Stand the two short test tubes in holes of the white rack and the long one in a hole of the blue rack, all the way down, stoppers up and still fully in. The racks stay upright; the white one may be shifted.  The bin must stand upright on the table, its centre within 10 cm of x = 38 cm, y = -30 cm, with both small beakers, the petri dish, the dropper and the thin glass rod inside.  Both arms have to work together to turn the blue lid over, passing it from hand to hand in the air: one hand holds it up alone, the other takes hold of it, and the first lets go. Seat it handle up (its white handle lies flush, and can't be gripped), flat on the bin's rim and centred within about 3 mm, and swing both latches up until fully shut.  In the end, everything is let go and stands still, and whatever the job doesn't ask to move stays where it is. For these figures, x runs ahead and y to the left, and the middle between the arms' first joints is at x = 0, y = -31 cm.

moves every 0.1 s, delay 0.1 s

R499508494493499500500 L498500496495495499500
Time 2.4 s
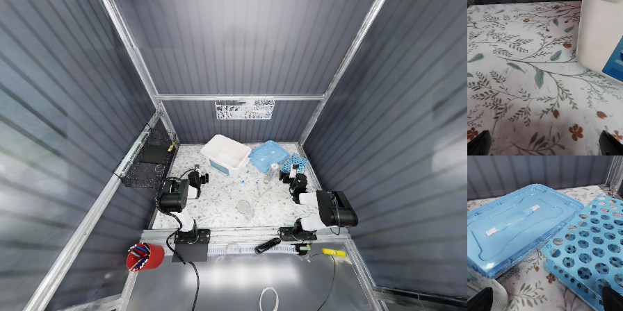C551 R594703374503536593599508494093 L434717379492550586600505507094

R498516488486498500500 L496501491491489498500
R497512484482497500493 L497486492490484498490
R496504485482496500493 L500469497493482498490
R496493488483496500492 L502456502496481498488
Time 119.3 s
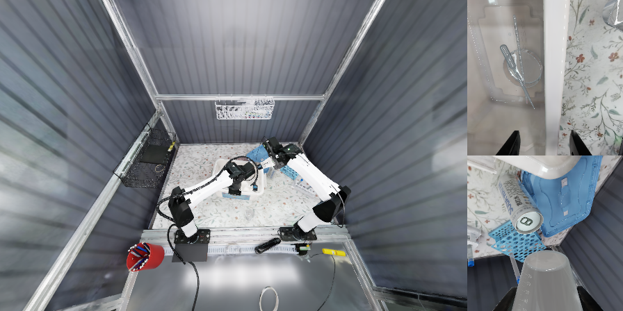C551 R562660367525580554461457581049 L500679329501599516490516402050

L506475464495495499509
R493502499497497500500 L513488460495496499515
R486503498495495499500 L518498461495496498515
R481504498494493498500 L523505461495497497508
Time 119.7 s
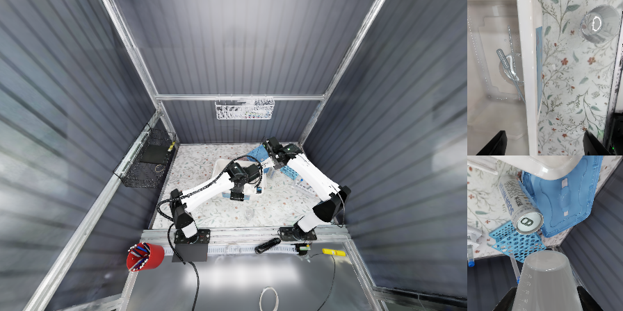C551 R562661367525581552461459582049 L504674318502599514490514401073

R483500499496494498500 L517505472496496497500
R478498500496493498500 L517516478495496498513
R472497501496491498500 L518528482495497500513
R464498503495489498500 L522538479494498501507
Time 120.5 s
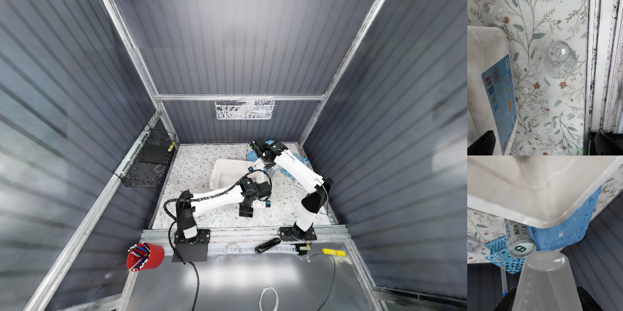C551 R546664368520585548447469579049 L514686306502600508491508401086

R474506499495492497500 L515531487495499501500
R481508498496494498500 L513527490496499500500
R487507498496495498500 L511522493496499499500
R487507499497495498500 L508522493496499500500
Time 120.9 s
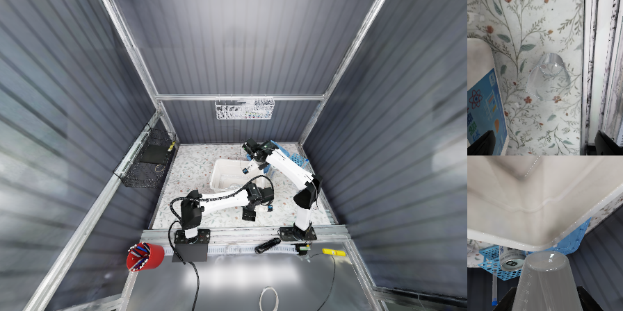C551 R538668368519587545442473577049 L518695304501600505491505401086

R486507500497495498500 L507521493496499501500
R488506500497496498500 L506518493496499501500
R491502500498497499500 L504514493497499501500
R493501500499497499500 L502512494497499501500
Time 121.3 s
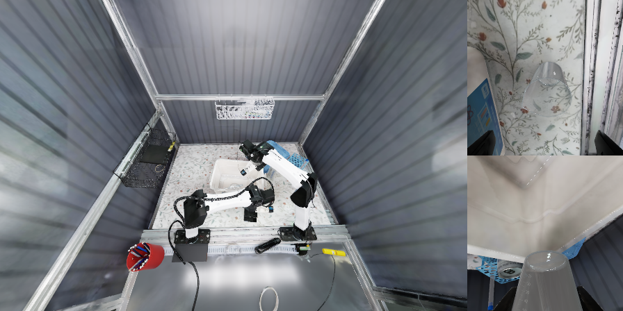C551 R535671369520588543439477576049 L520700304501600503491503400086

R494501499499497499500 L501512495497499501500
R493503499499497499500 L501514495497500502500
R492505499498497499500 L500515496496499502500
R492505500498497499500 L500514496496499502500
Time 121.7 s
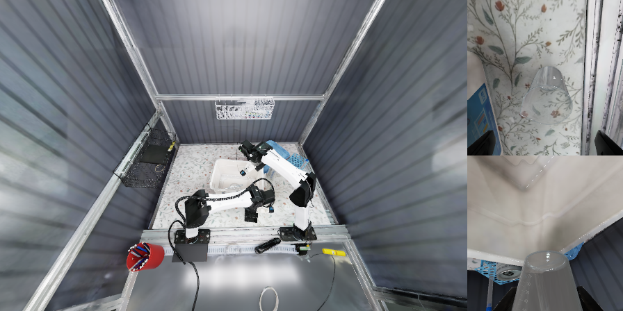C551 R534672368520588542438478576049 L521702304501600503491503400086

R493504500499497499500 L499511496497499502500
R495500500 L499507495497500502500
R496498500 L498506496497500502500
R496498500 L497506496497500502500
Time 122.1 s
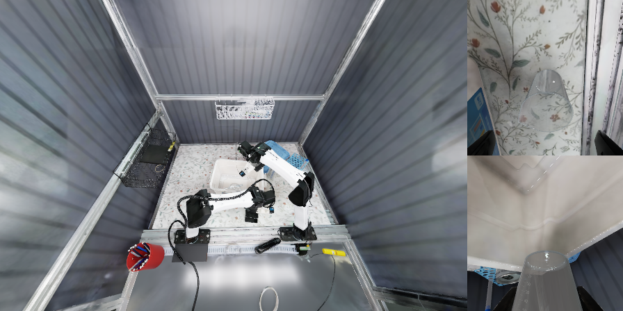C551 R534674368520589541438479575049 L521703304500600502491502400086

R496498500 L497505496
R496498500 L497505496
R497498501 L497504496
R498498501 L497504497
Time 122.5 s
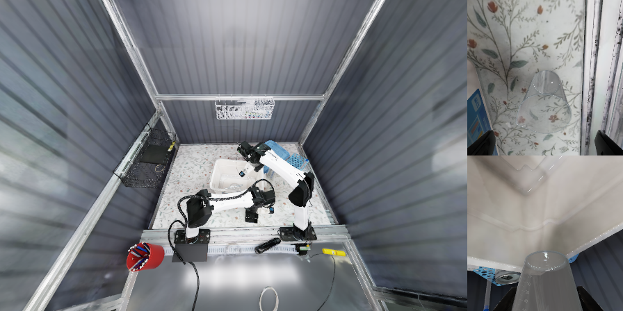C551 R533673368520589542436479574049 L521704303500600501491501400086

L498502498
L498501499
hold
hold
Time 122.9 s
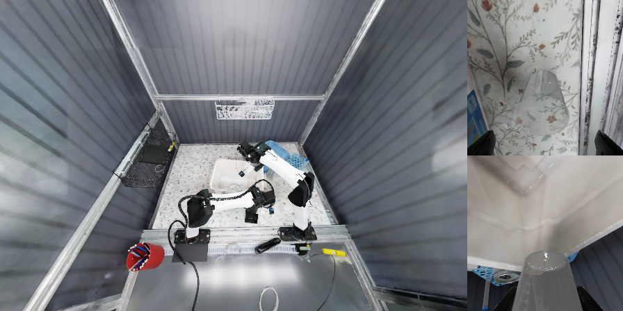C551 R533673368519589542436479574049 L521705303499600500491500400086

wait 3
R493511502499498500500 L503508503501500498500
R486523504499495501500 L507516505502500496500
R482536503497494500500 L506520505501500497500
R483547500496493498500 L508519504501500497500
R485545499496494497500 L507515504
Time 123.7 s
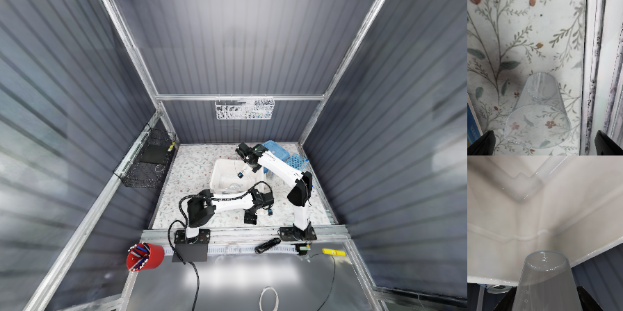C551 R529680369518589541433481571049 L520710302499600499491499400086

R487545498496494497500 L504513503
R488545498496494497500 L502511502501500499500
R491543497495494497500 L502510502
R492546497495494497500 L503506502
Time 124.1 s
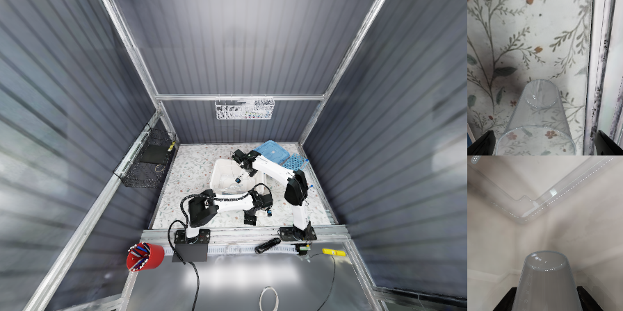C551 R526694368520590538428487568049 L520714302499600499491499400086

R494547498495494497500 L503503503
R495545498495494497500 L503501503
R497541497496494496500 L503501503
R498534496497495497500 L502501502
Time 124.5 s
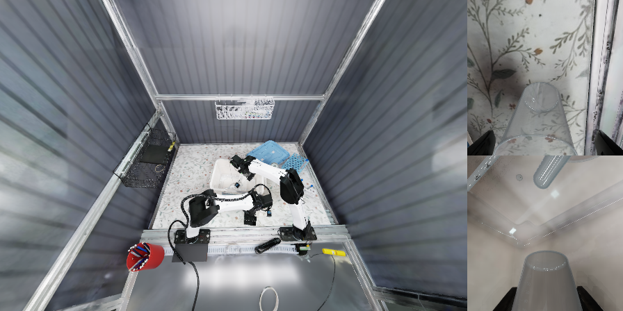C551 R524706368521591535424493564049 L520715302499600500491499400086

R499529495497495497500 L502501502
R500524496498496497500 L501501502
R502522496498497497500 L501500502
R504517495498498497500
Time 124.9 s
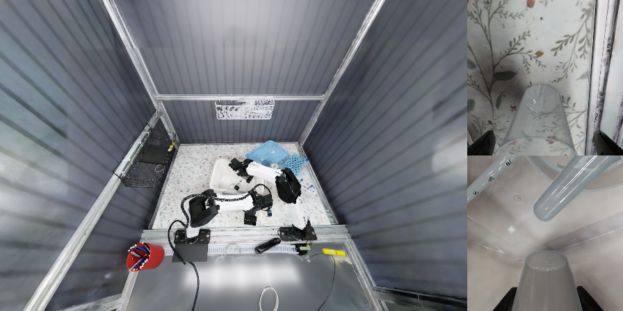C551 R522712367521592535421495561049 L521715302500600500491500400086

R505515495497498497500
R506515495497498497500
R506517494497498496500
R507519493497498496500
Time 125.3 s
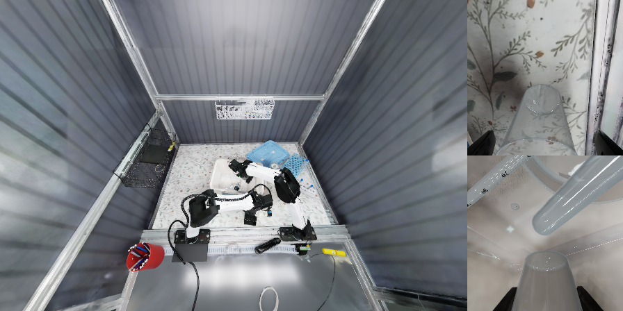C551 R522714367521592535420495560049 L521715302500600500491500400086

R507519493497498496500
R507515493497498496500
R506511494498498497500
R506509495498499497500
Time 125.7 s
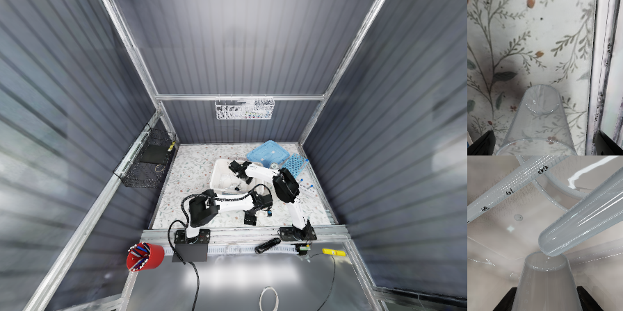C551 R522717367521592534419497559049 L521715302500600500491500400086

R507508494498499497500
R507507494498499497500
R507508494498499497500
R506506495
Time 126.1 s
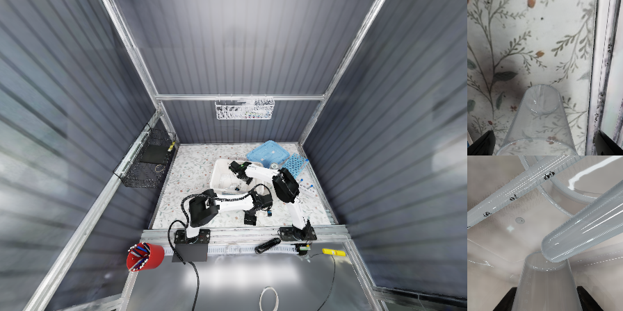C551 R523718366522592533419499558049 L521715303500600500491500400086

R503503498
hold
hold
hold
R501500500500501500523
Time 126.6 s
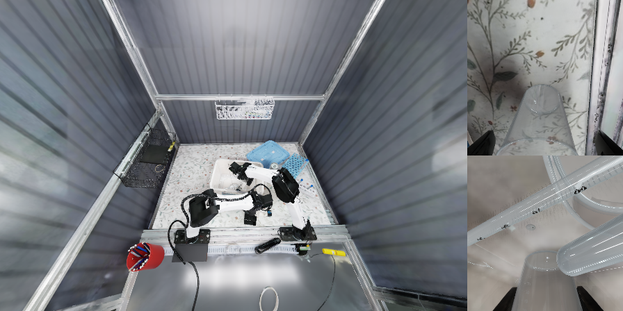C551 R524719366523592532419500558049 L521715303500600500491500400086

R501500500500501500523
R501500500500501500514
hold
hold
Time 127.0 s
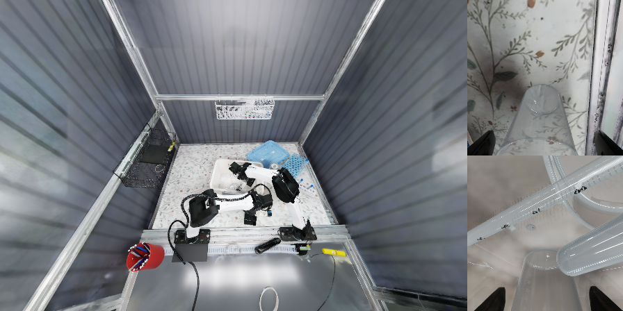C551 R524719366523592532419500558072 L521715303500600500491500400086

hold
R503492497499501499500
R506484494497502498500
R505472493498505501500 L500500500500500500462
R503459494499509504500 L500500500500500500462
R500448496501515509493 L500500500500500500481
R499439495503519513493 L500500500500500500495
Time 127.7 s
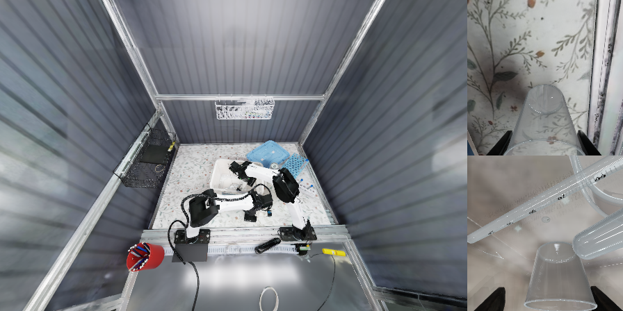C551 R525715364526592528422503563069 L521715303500600500491500400054

R500445495503517513500 L500500500500500500495
R502444494502518514495 L500500500500500500495
R503445494502519515495 L500500500500500500505
R503453495501517513500
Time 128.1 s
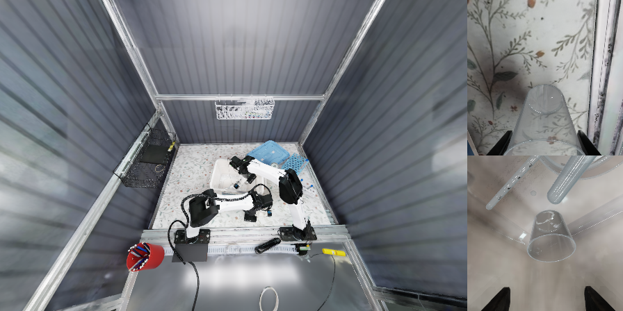C551 R524701363521594528433493574061 L521715303500600500491500400054

R506448497502519515494 L499491500
R508444499503521516494 L499482500
R509441503504523518492 L493466501502501500500
R510439505504524520495 L486453501504503500500
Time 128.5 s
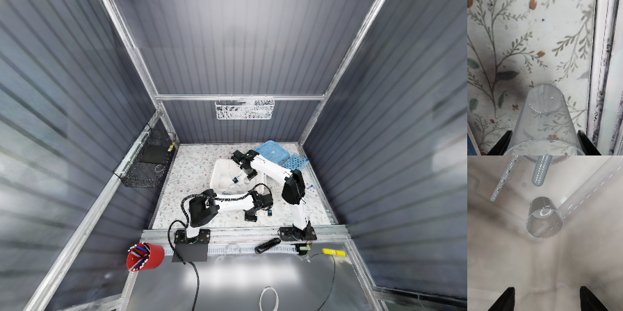C551 R525690364516595527448485584053 L521712303500600500491500400054

R511447507503522519492 L481446502504503499500
R510456508502520517495 L479442503505503497500
R509462508502518516500 L479443503505503496500
R505471504502513513500 L483461502504502498500
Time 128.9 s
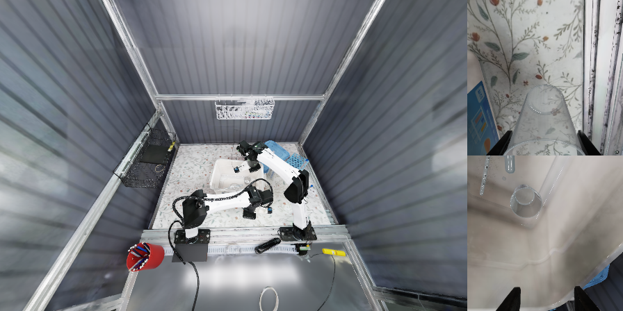C551 R529678368508596528469476592046 L517697304503600504488504401054

R505475507502512512494 L483463502503502498500
R506476511502513513494 L482461503503502498500
R507471518503515515500 L481453505504503496500
R508476523503517516495 L480446507505503494500
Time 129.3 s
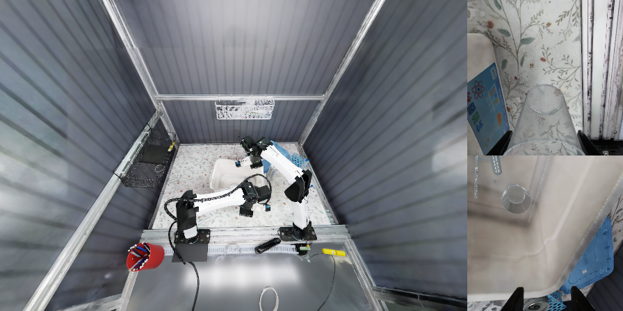C551 R531673371504596529482472594040 L513688305503600506487506401054

R507483524502517515495 L479446508506504493500
R506490523500517514500 L478450509505504494500
R504493525500517514494 L479455514505505495500
R503493526501517515494 L480457519505505494500
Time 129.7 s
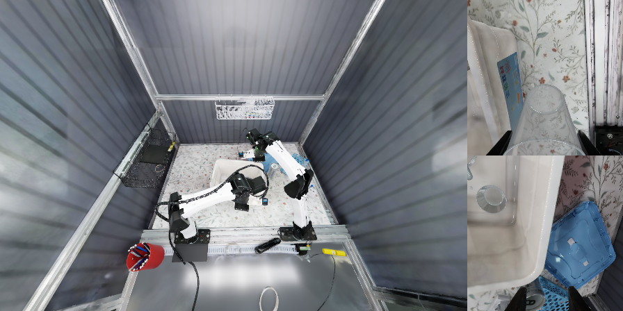C551 R535670379499595531501469595033 L509673309511599510485512402054

R503494526502517515500 L481460521505505494500
R502497526502517515495 L482467526506505494500
R501499528502517515495 L485472530506505494500
R499501531503517515500 L487476534506505494500
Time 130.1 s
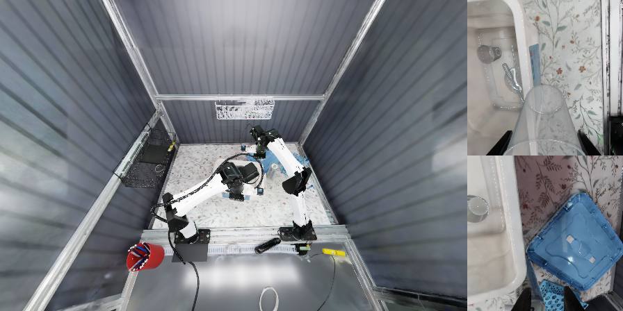C551 R538672386497595530519471594025 L504664320515598515485517403054

R497498526503513514500 L493481524505505494500
R496501527503513514494 L495491524503505496500
R495504529503514514494 L495500527502505498500
R495508533503516515500 L494503535502503498500
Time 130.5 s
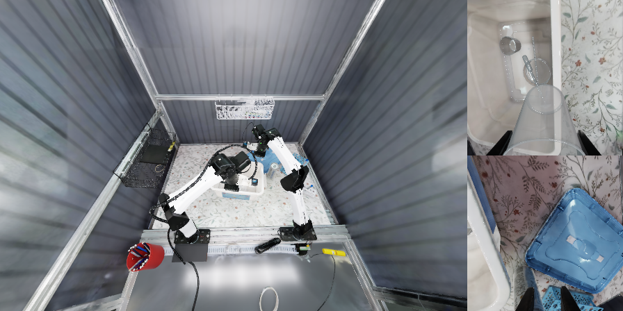C551 R539676392494595530533474591020 L499660329517597518483521404054

R497518535502518514500 L495507535502502498500
R497523534501519514500 L498509531501502498500
R496520531501517513500 L501509524501502497500
R495525527500517513500 L502509517500501498500
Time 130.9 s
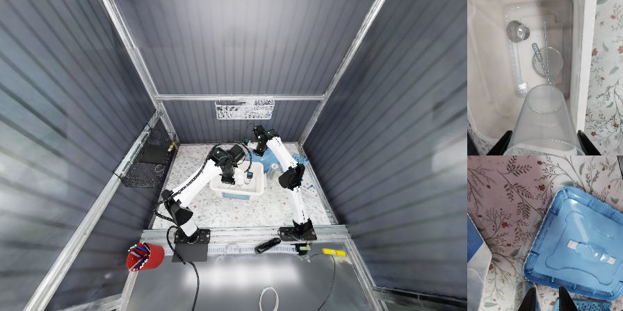C551 R541685399493596528550479584020 L494664340514597518485520403054

R495529524499518513500 L502508512500501498500
R494525522499517512500 L502508508499500498500
R494530519498517511500 L502507505
R494532516497517511500 L504505502
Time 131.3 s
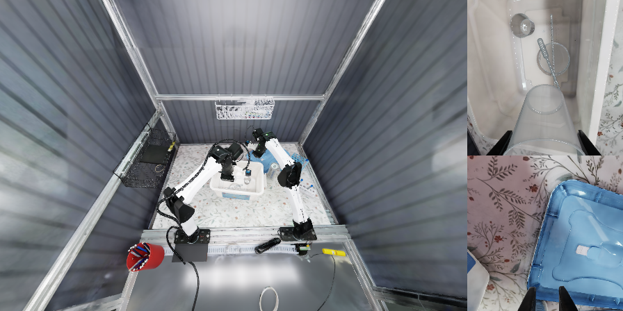C551 R541697403493597524563486576020 L493666343513597518486520403054

R494529512497516510500 L505503500
R495515512500511509500 L506502500500501497500
R495513511500510509500 L506502500
R495512508500509508500 L506502500
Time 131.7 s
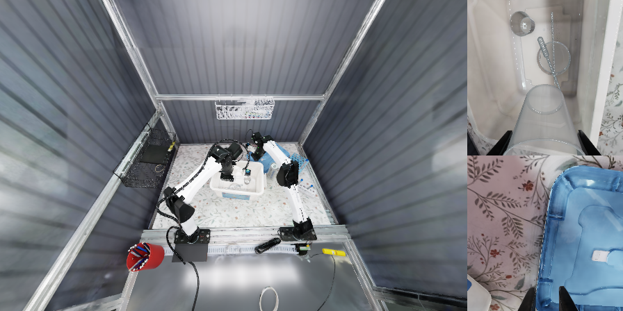C551 R541705404492598520572492569020 L493667344513597518485520403054

R495513507499509508500 L505501500
R496511507500508507500 L504500499
R495507508501507507500 L502499499
R496507507500506506500
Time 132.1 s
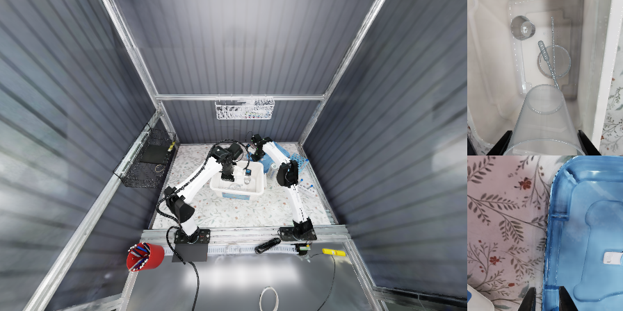C551 R541711403492598517576495565020 L494668344515597518485520403054

R496505507501505506500 L500498499
R497505507500505506500 L500498499
R497507506500505506500 L500498499
R497504506501504506500
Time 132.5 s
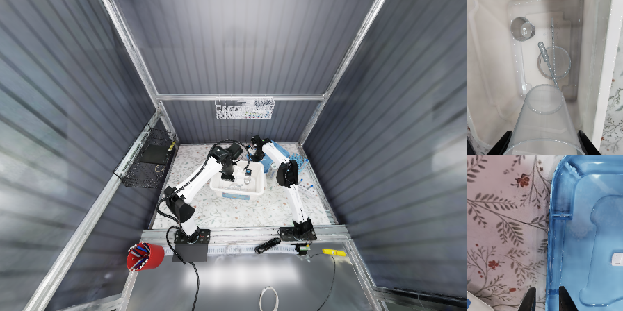C551 R541713402492598516578497562020 L494668344515597518485520403054

R497502506501503506500
R497499507502503506500
R496494509503502506500
R497494509503502505500
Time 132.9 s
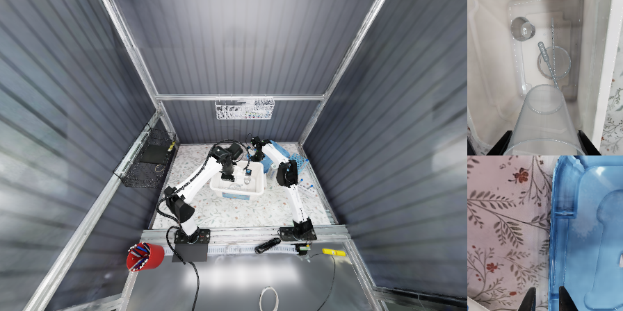C551 R541715402492599514579498561020 L494668344515597518485520403054

R497493508503502505500
R497493508502502505500
R497494506502501504500
R498494504
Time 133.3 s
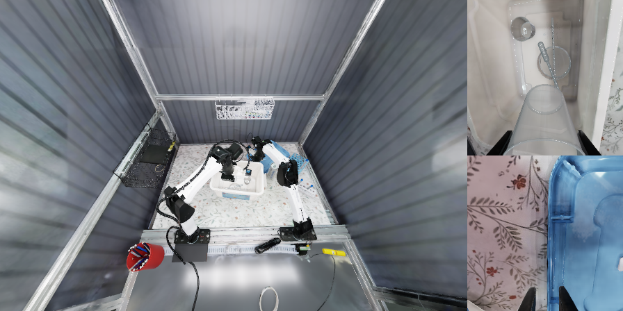C551 R541715403489598515580500560020 L494668344515597518485520403054

R497494503
R498495502
R499495502
R499495502
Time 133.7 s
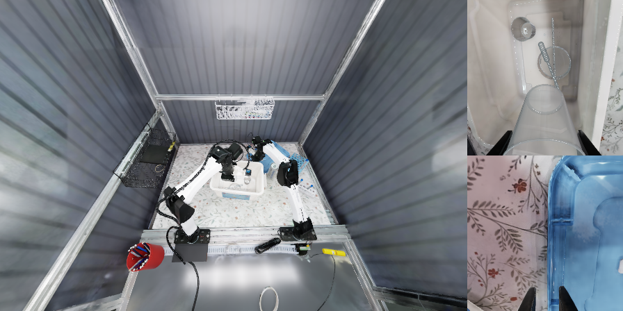C551 R540715404487598516580501560020 L494667344515597518485520403054

R499496501
R500498500
hold
hold
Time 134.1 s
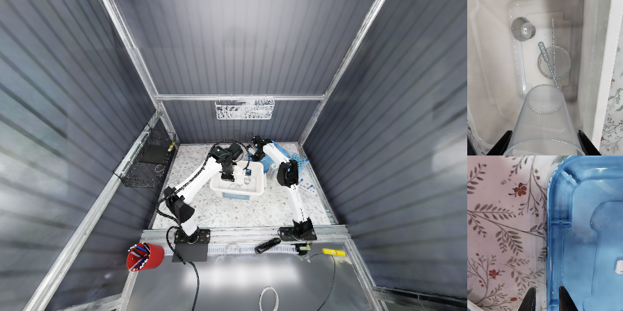C551 R540714404487598517580500560020 L494667344515597518485520403054

L498509509500502501500
L497517517501503502500
L495529524500503504500
L493540528498503505500
L494541527498502506500
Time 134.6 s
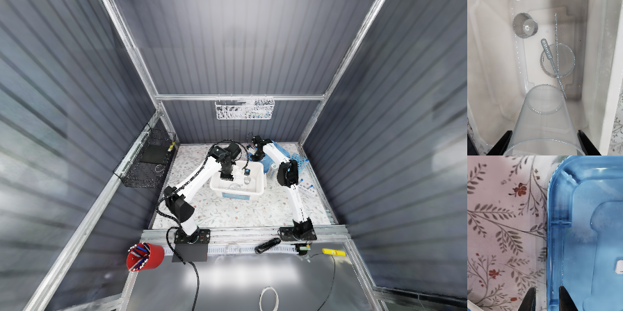C551 R540714404487598517580500560020 L492671348514597518484520403054

L494545527497502506500
L492546526497502506500
L491543524497502506500
L490546524496501507500
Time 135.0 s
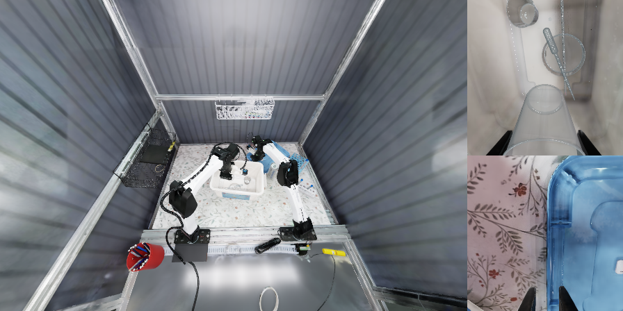C551 R540714404487598517580500560020 L489682354510598515482516403054

L489547523496501507500
L489545520496501507500
R501506501 L487548519495501507500
R501511502501500499500 L488547518495502506500
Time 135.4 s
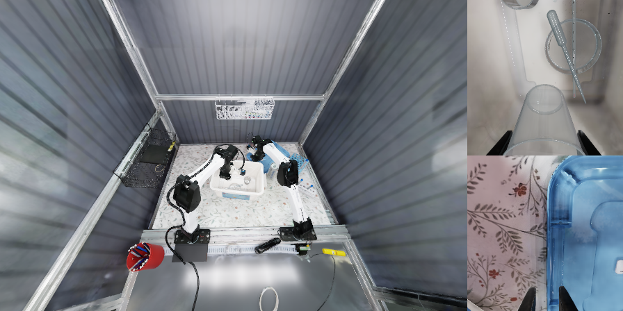C551 R540714404487598517580500560020 L487692360505599511481512402054

R501515502 L488546517495502506500
R501519501 L490543512494502505500
R501516502 L493538508494502504500
R501513503 L495534504495502503500
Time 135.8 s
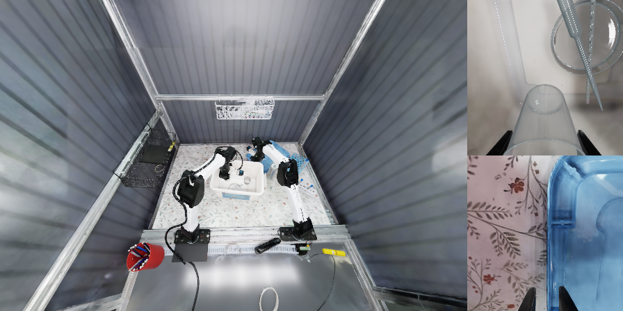C551 R540719404488598516580500560020 L485702364502600508480508402054

R501510503 L495531501494502503500
R501508502 L495529499494502503500
R501505502 L495525499495501503500
R501506501 L495524498494501502500
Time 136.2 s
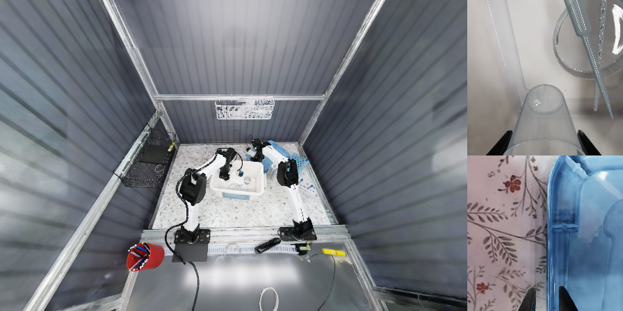C551 R540721404487598516580500560020 L484706365501600506479507403054

R501506501 L495524496494501502500
R502508500 L495526495493501502500
R501507500 L496527494492501502500
R501505501 L496525494492501502500
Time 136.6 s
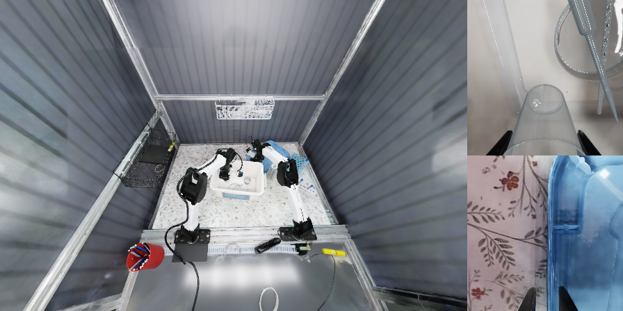C551 R540724404488598516580500560020 L484708366501600505478505403054

R501502502 L496522494493501501500
R501502501 L496518495494501501500
R502502500 L497516495495500501500
R502502500 L497516494495500501500
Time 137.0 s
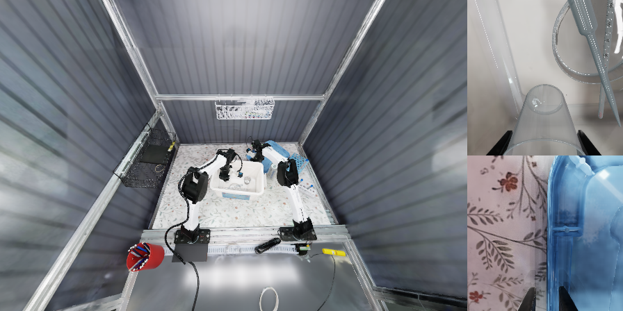C551 R540724404487598517580500560020 L484710366501600504478504403054

R502502500 L497516494495500501500
R502502500 L497514494495500501500
R501502500 L498510496496500501500
R501502500 L499504498
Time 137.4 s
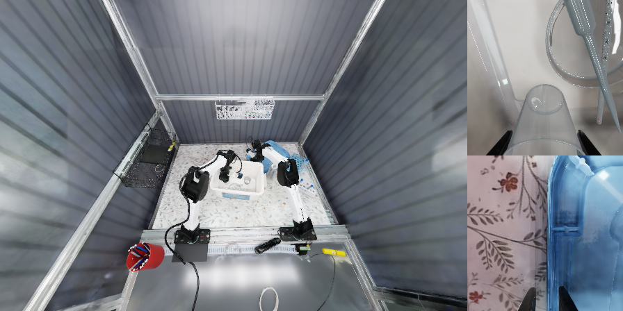C551 R540724404487598518580500560020 L483714365500600500478500403054

hold
hold
hold
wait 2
R501501499499500500480 L500499500500500500522
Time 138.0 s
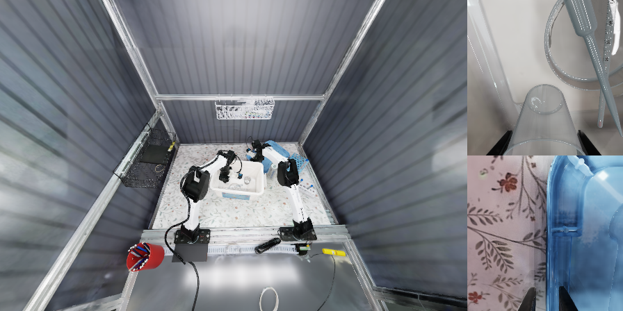C551 R540724404487598518580500560020 L483714365500600500478500403054

R501501499499500500480 L500499500500500500522
R500501499498500500494 L500499500500500500514
hold
hold
